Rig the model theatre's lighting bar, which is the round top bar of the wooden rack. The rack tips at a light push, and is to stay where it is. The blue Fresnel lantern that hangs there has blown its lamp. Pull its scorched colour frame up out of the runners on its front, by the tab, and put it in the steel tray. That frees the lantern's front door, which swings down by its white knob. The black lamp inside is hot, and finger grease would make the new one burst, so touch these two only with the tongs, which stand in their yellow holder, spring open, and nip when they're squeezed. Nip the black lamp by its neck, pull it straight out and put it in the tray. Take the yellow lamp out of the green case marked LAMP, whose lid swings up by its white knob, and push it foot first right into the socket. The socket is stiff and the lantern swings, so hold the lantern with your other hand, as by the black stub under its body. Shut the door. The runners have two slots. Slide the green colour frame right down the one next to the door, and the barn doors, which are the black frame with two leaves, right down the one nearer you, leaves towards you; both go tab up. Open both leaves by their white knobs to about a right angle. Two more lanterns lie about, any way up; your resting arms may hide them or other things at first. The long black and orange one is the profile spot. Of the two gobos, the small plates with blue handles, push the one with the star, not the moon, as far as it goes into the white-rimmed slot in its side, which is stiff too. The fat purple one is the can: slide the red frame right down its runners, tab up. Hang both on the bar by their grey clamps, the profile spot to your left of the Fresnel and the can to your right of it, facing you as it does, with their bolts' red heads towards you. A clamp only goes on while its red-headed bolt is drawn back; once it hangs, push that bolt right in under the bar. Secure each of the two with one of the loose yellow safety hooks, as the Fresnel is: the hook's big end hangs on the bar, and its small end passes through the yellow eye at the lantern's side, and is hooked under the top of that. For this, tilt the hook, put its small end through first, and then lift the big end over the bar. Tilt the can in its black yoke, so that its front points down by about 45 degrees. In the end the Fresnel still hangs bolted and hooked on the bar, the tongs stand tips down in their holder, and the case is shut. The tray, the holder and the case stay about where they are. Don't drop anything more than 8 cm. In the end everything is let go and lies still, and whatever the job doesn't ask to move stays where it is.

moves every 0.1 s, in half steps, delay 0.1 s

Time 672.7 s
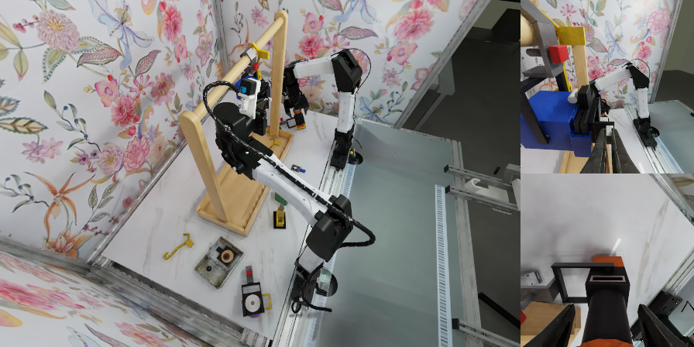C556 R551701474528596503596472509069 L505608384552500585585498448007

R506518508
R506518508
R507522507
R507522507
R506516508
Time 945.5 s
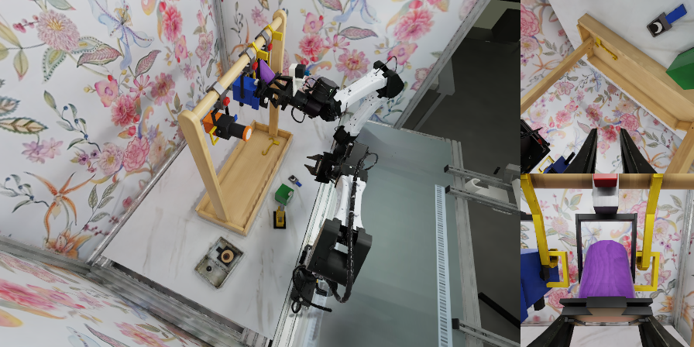C556 R508618423412469537539501592065 L543667375447552567473565429026

hold
R500500500502500499524
R500500500502500499524
R500502500502500499517
R498504501
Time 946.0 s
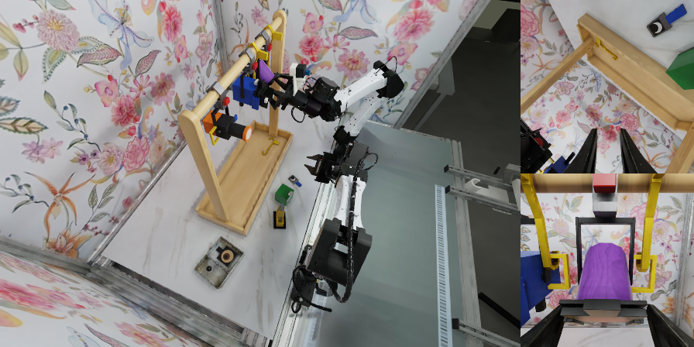C556 R508617423413468536538501593088 L543667375447552567473565429026

R498508501
R498508501
R514516496501502494500
R530522487501502494500
R540526485503504493500
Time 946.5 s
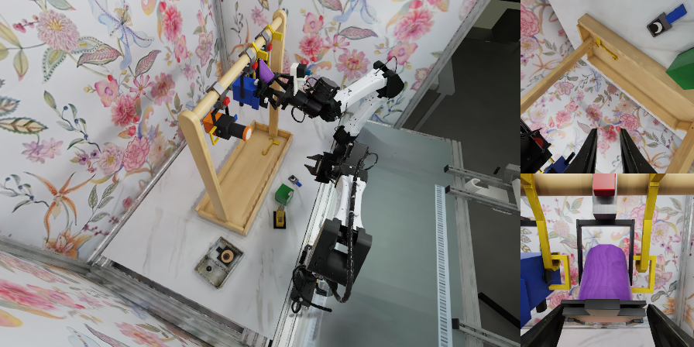C556 R509619422412468535537500593088 L543667375447552567473565429026

R546522486501504494500
R534524494506506491500
R522530497510506486500
R504544495519502475500
R492556491527498468500
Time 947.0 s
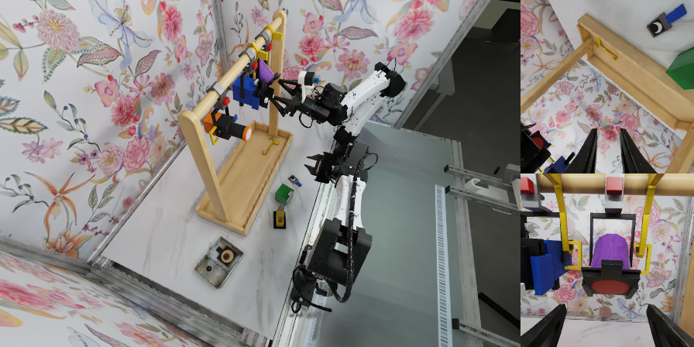C556 R515622419411469533536496593088 L543667375447552567473565429026

R484570487533494459500
R479582480538492456500
R479594480540490452493
R482600483540488449493
R488602489540488449495
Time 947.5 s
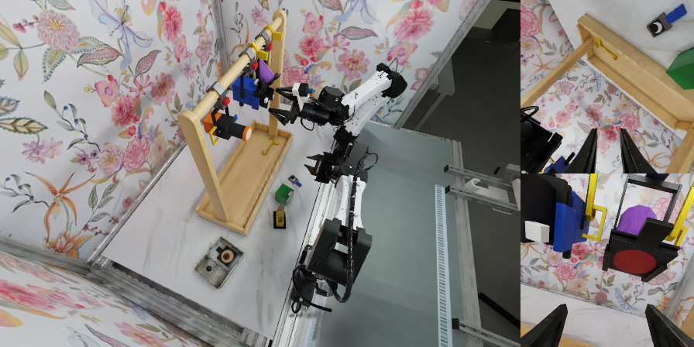C556 R513634416404483523527471592082 L543667375447552567473565429026

R494602492539486450500
R500608493536486450500
R506610494536484450500
R511612498535484448492
R517612501533484449492
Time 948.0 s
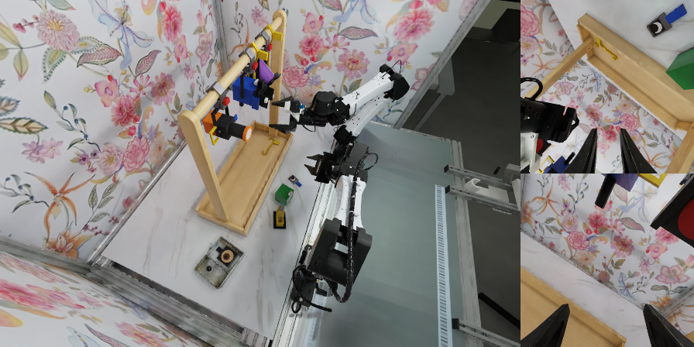C556 R512648415401503513510449586079 L543667375447552567473565429026

R522614504532484447492
R529616507532482447500
R534614511531482446494
R538612513529482447500
R541608514529482447494
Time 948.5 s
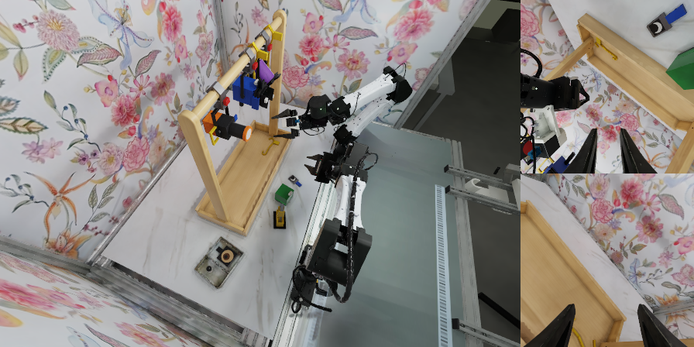C556 R515665417404529506485435575067 L543667375447552567473565429026

R543606517529482447500
R541598521528482445490
R538590525525482445492
R528576527525482445488
R516556528524482446492
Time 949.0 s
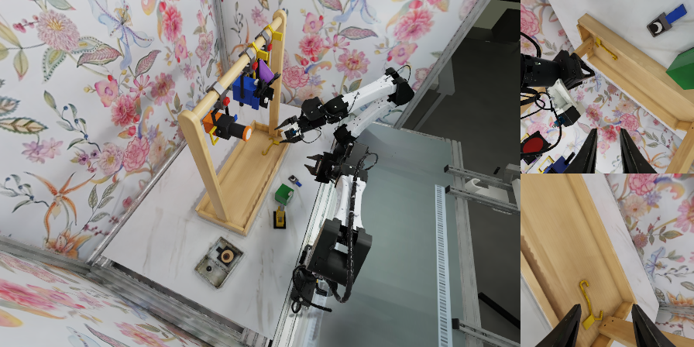C556 R521682421417556503458434562054 L543667375447552567473565429026

R503538527522482447492
R497534528518484445495
R494538528514484442491
R497540528513486441494
R502544528511486440492
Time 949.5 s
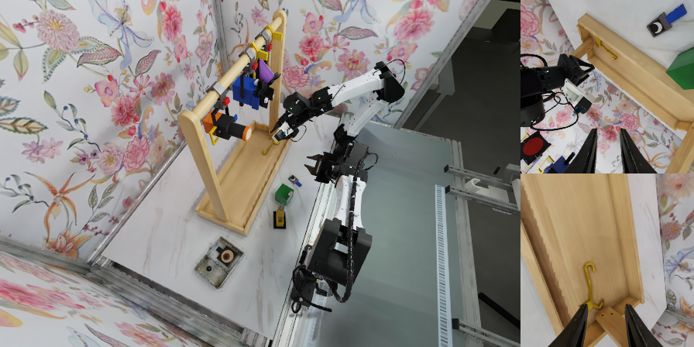C556 R516688428437578504435444551039 L543667375447552567473565429026

R503544527507488438495
R508548526504488437500
R512550526503490436500
R523554523500490435495
R528552520497490435495
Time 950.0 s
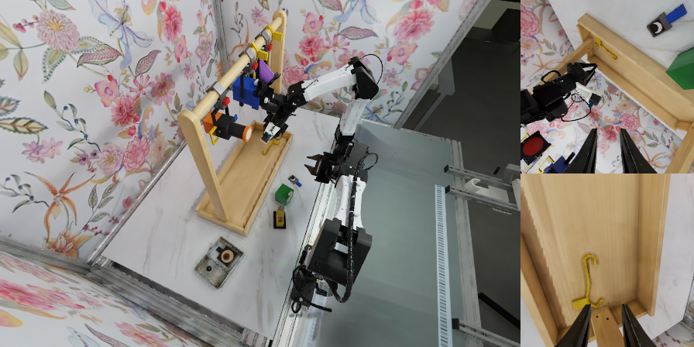C556 R508697434467594504417469545031 L543667375447552567473565429026

R536548517495492438493
R541542514496492443500
R547526505496494455500
R547520502496494462500
R545518499497496466500
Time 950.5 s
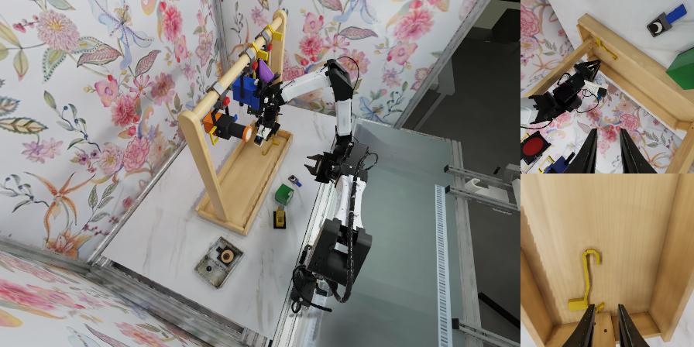C556 R506704437488599501410489543025 L543667375447552567473565429026

R540520502496498469500
R537522502498498472500
R537520502499498477500
R533518499498498479500
R533518499499498481500
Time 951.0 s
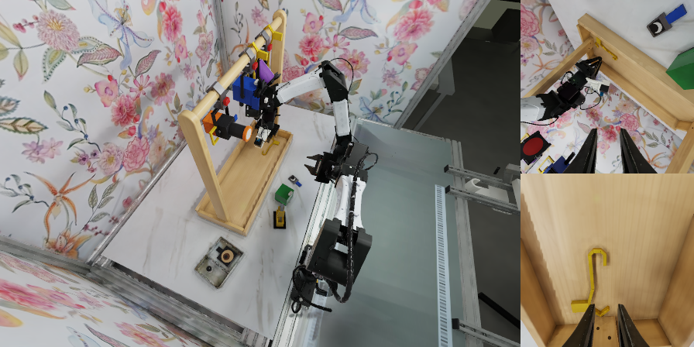C556 R507707438494600500409495542025 L543667375447552567473565429026

R533516499499500481500
R533512499499500484500
R533510499499500484500
R535510498499500481500
R535510498499500481500
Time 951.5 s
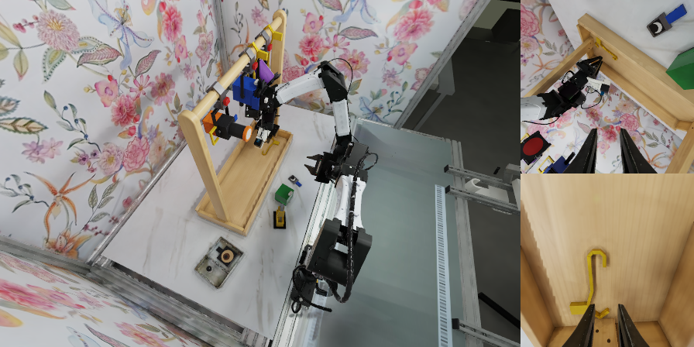C556 R507708438494600500409495542025 L543667375447552567473565429026

R535510498499500481500
R535510498499500481500
R535510498499500481500
R535510498499500481500
R533506499499500484500
R529502500498500487500
R520498501499500491500
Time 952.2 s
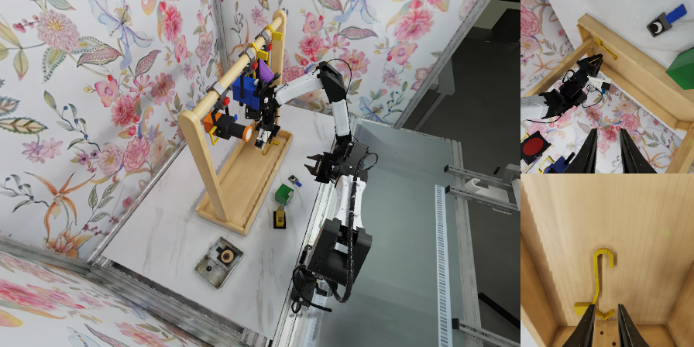C556 R509710437499600500409499542025 L543667375447552567473565429026

R517498501500500493500
R514498500500500493500
R513498498501498494500
R512498499
R512498499
R512498499
R512498499
R512498499
R512498499
R510498501
R508498502
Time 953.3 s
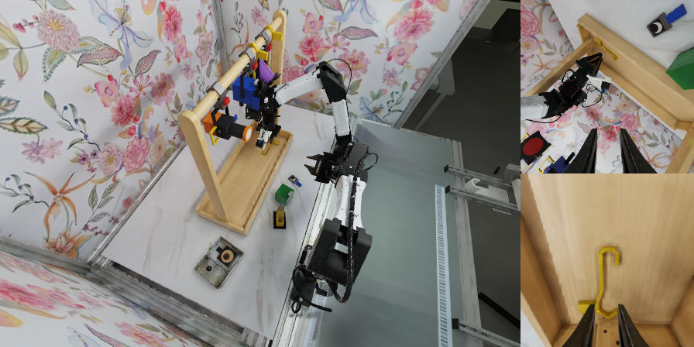C556 R511710437501600500409501542025 L543667375447552567473565429026

R506498501
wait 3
R499508496
R497518488
R495528482
R494534477
R495530482
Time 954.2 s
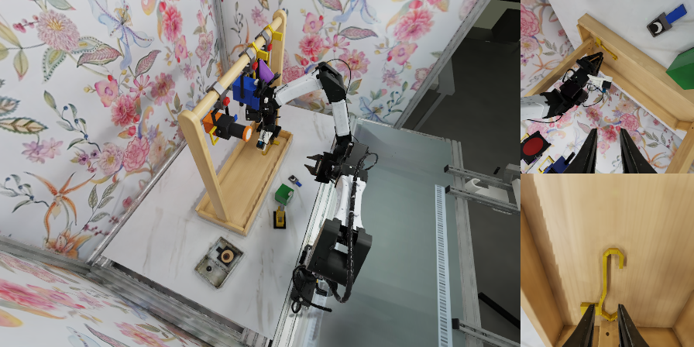C556 R511711436502600500409502541025 L543667375447552567473565429026

R492526488
R490524492501506502500
R492524491501506502500
R494526492
R497524495
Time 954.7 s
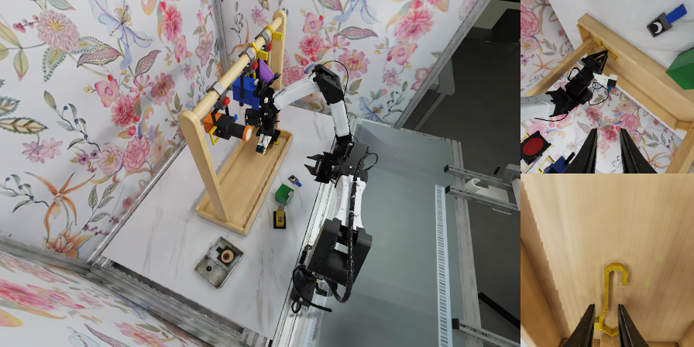C556 R510715434503600500409503541025 L543667375447552567473565429026

R496522498
R496522498
R496518498
R496516498
R496512498
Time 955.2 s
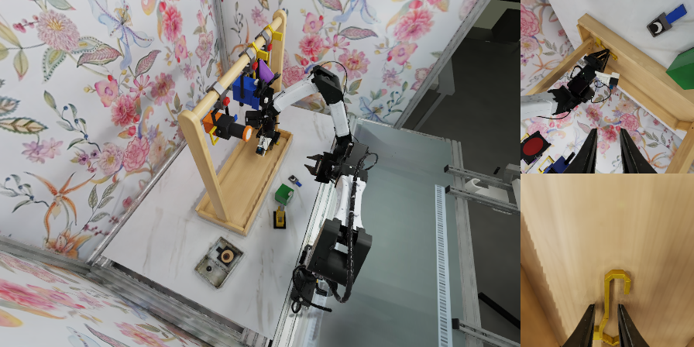C556 R510717434503600500409503541025 L543667375447552567473565429026

R496510498
R498510497
R498510497
R499510498
R499510498
R499510498
R499510498
R499510498
R499508498
R498506497
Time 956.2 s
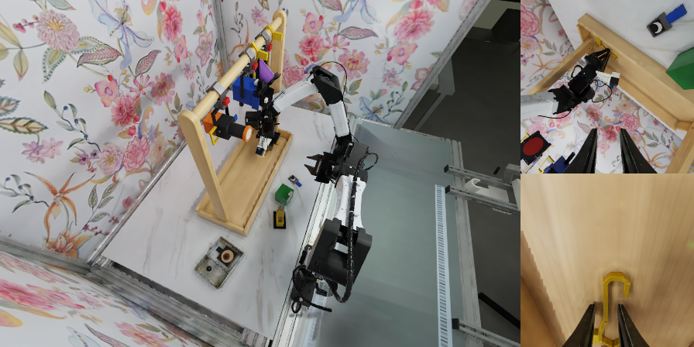C556 R510718434502600500409502542025 L543667375447552567473565429026

hold
hold
R500500500500500500475
R500500500500500500475
R500500500500500500492
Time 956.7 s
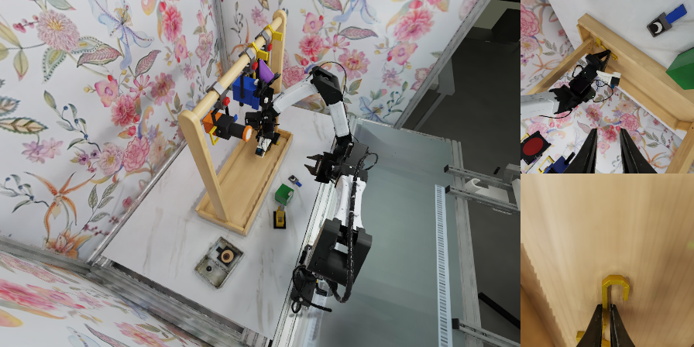C556 R510718433502600500409502542006 L543667375447552567473565429026

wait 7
R502476499
R502452499
R502428499
R498406497498502504498
R502408492494506509498
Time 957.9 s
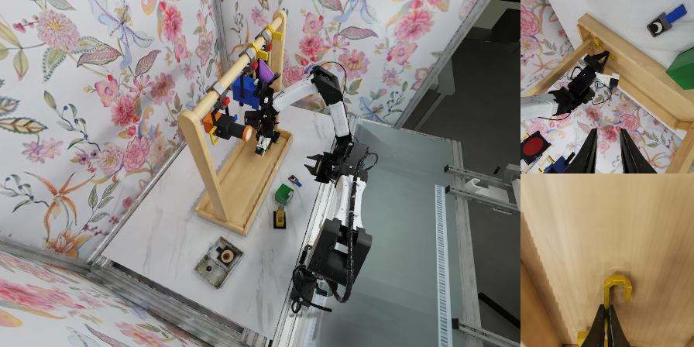C556 R510714434504600500410503542003 L543667375447552567473565429026

R511416488492508513498
R517434479487514516498
R520452472481518518498
R522462461472524523498
R512462453467528529498
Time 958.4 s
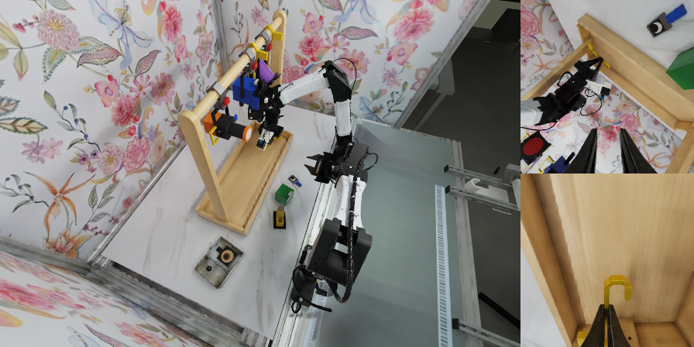C556 R514706430498600494413501549004 L543667375447552567473565429026

R501454447461530536498
R488446443459530539498
R483442439455528537498
R481440436452528537498
R477434433450526533498
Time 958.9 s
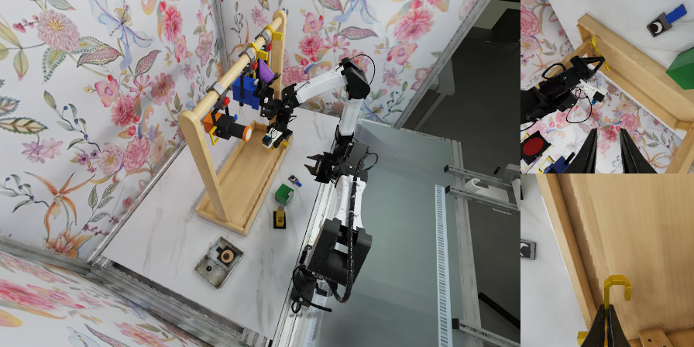C556 R519702422481595476423501564004 L543667375447552567473565429026

R478430431447524533498
R474422426445520532498
R475418423443518531498
R474410421442514529498
R473404420441510527498
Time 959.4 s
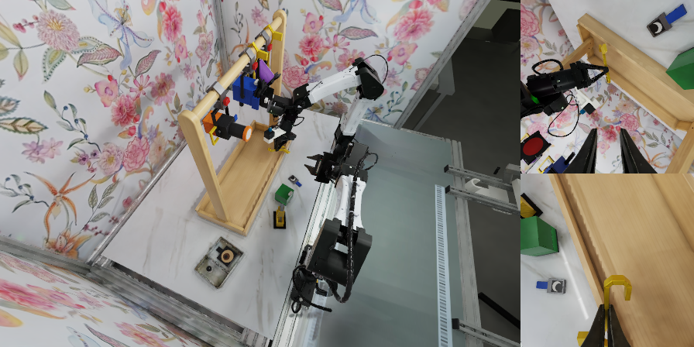C556 R518695412466584457433510573003 L543667375447552567473565429026

R472400418439506524498
R473396417438504522498
R473392417437500521498
R474388418436496519498
R479404440452494518498
